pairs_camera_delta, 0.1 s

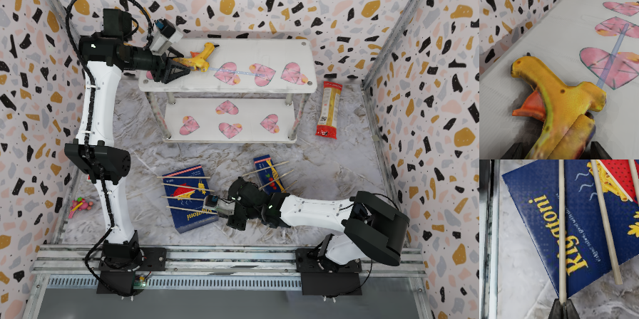R -59 174 891, -68 25 69, 14 -88 46, 4. L -161 -271 799, 80 -9 59, 41 81 -43, 56. Camera 946, 1 -46 -89

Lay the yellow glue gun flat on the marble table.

R: position x=+3 y=+0 z=-5 rotation rx=-0.5 ry=+1.0 rz=-0.5 grip=-4 | L: position x=+0 y=+5 z=-7 rotation rx=-0.3 ry=-0.7 rz=-0.2 grip=-16
